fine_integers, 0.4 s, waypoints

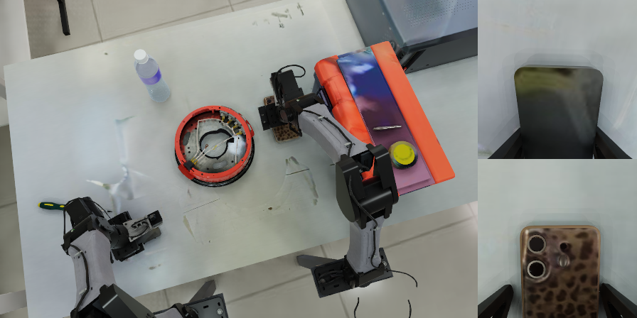R 492 -170 15, 36 -1 -93, -1 -100 1, 91. L 250 320 14, 2 -16 -99, -98 -21 1, 64. Camera 153 49 949, 24 -7 -97, -26 -97 0
49208,-17008,1473,30831,-75,5699,9130,24999,31985,1430,23598,-18954,1763,6408

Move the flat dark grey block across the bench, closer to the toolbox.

48989,-16817,5878,30792,-171,5846,9200,24315,30336,5308,24065,-18341,1657,2378
